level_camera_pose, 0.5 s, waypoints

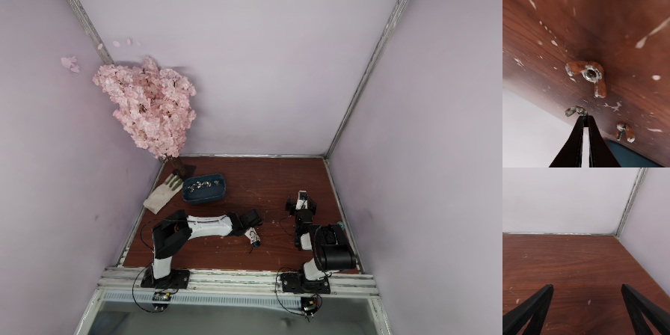R 245 820 456, 16 22 96, 99 -7 -15, 93. L -21 895 368, 18 84 51, -86 39 -33, 8. Camera 930, -1 77 63, 100 1 0
R561705364516522596599493485093 L495724342518584551414539467008

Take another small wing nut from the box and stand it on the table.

L496729340519585549412537469000
